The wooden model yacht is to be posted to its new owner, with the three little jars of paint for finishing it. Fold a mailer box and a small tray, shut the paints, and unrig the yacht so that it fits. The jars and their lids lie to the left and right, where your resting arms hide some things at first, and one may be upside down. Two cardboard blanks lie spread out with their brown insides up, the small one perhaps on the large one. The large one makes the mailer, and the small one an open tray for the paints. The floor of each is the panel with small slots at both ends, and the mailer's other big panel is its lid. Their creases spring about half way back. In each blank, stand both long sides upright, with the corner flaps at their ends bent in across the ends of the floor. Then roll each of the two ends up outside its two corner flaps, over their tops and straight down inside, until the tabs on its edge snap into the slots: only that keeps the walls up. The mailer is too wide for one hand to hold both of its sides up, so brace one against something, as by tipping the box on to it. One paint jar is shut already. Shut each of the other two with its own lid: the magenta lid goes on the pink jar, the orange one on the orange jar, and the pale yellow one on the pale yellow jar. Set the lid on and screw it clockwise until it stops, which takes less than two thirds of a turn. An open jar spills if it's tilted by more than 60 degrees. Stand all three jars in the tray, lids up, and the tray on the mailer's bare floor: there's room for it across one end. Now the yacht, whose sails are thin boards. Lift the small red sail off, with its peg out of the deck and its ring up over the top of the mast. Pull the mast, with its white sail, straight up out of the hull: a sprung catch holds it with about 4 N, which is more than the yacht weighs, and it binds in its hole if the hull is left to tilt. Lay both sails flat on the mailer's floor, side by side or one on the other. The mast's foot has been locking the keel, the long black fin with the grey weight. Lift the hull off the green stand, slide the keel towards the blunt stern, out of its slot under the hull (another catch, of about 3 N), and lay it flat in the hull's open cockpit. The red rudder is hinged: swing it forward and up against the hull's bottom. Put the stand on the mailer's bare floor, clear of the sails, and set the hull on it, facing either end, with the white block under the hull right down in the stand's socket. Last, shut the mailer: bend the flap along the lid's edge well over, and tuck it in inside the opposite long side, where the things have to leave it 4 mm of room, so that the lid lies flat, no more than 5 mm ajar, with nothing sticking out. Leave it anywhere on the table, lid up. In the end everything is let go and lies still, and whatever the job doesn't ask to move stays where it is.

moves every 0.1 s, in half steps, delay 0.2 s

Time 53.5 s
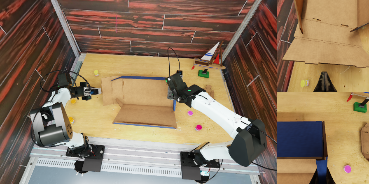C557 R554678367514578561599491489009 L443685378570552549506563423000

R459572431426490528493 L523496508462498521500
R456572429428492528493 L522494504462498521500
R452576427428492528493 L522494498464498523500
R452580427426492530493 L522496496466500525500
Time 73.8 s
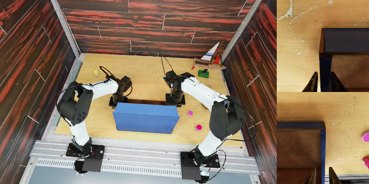C557 R550696351500600498600499494022 L472712356499600493600501493022

R503418492510500505500 L500442500
R504406494513500507500 L502434502
R502420494513500507500 L502442502
R507420491515500507500 L502454500
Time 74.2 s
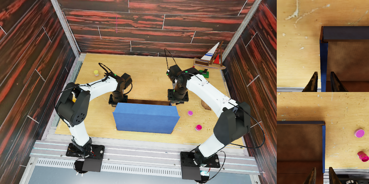C557 R550684352498600504600503494022 L472706356499600493600501493022

R511418489514502505500 L500468498
R512404495519502507500 L500474500
R512420497516502505500 L502474504
R538436499524504502508 L504474504506500496500
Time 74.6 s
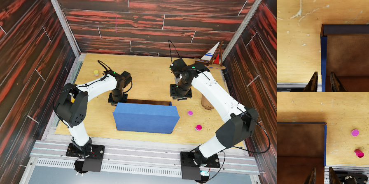C557 R550672352494599510600506495022 L472703356499600493600501493022

R564452503530506496508 L504478506506500496500
R573456508534508495500 L502484504
R581470516537508491507 L502494502
R584486528541508489507
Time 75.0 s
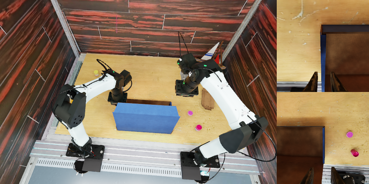C557 R555662352493598520599509493030 L472700356500600495600499493022

R583496532539508487500
R583498538543508487508
R584496544549506488508
R579496542547506488500
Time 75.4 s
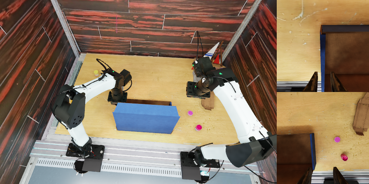C557 R568662352498594534599506489038 L472700356500600495600499493022

R578496546551506488507
R576498550553504486507
R572502547549504486500
R570502549551504486508
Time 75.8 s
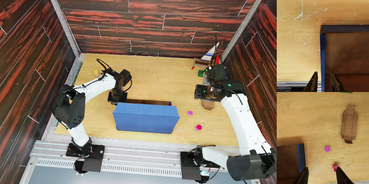C557 R581666354505588548599503484049 L472700356500600495600499493022

R570502553555504488507
R566502549555502488500
R566500549555502486506
R566496553559502485506
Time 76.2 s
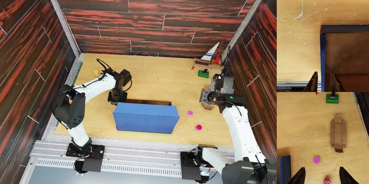C557 R594673356513579560598500478057 L472700356500600495600499493022

R564494551557502484500
R562500549557502484505
R556502550557500484505
R558508548555500482500
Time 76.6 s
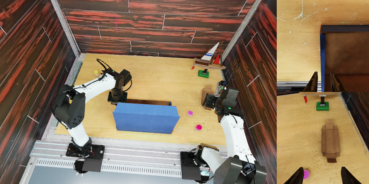C557 R604683359519568570596500473064 L472700356500600495600499493022

R541490543547498484500
R527490540541496485500
R517496537539496485500
R516526529533498487500
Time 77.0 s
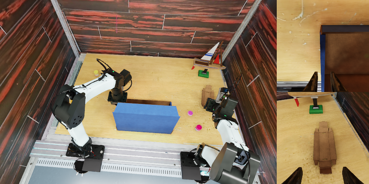C557 R612693361523559578596501471067 L472700356501600496600499493022

R514518521527498490500
R514504523529498488524
R514488527533498485524
R512500523527500488513
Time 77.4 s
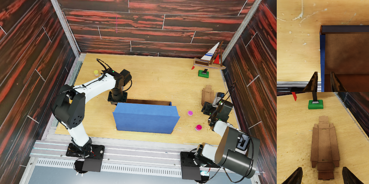C557 R612704362522556580596502472073 L472700356501600496600499493022

R509500517523500490500
R510484519525500488500
R510478519527500488500
R510474521523500490500
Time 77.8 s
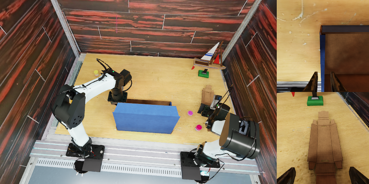C557 R613712363523554581596501472090 L472700356501600496600499493022

R510470525521500490500
R512462529521500490500
R512464531519500492500
R513466533517500493500
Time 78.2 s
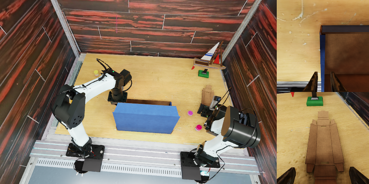C557 R613714364523552582596501472090 L472700356501600496600499493022

R513466533517500493500
R510468525517500493500
R508468519516502495500
R505466516516502495500
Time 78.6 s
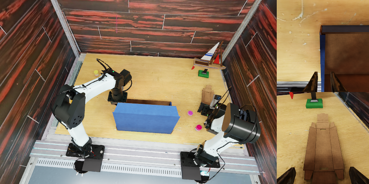C557 R615714367524551583596501472090 L472700356501600496600499493022

R505466514516502495500
R505466516516500495500
R505466516516500495500
R503470514514500495500
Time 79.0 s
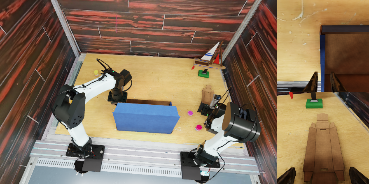C557 R615714367524550583596500472091 L472700356501600496600499493022

R503476510512500495500
R502482506508500497500
R502490502
hold
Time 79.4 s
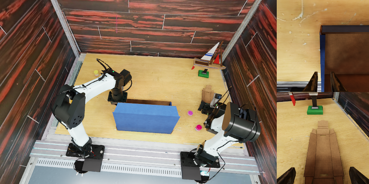C557 R615711369525545586596499473091 L472700356501600496600499493022

hold
hold
R511510507503508516500
R519520517508514529500
R524534522509514535500
